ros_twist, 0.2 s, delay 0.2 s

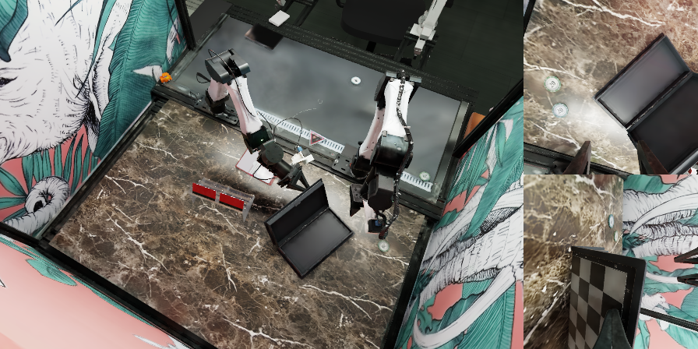R 200 174 106, 7 93 -37, 4 37 93, 0. L 237 350 195, 29 1 -96, 42 -90 12, 44. Camera 687 270 1150, -40 -22 -89, -47 88 -1

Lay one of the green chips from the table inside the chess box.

right_twist: {linear: {x: 0.000, y: 0.000, z: 0.000}, angular: {x: 0.00, y: 0.00, z: 0.00}}
right_gripper: {position: 0.000}
left_twist: {linear: {x: -0.009, y: 0.183, z: -0.181}, angular: {x: -0.06, y: 0.34, z: 0.39}}
left_gripper: {position: 0.045}
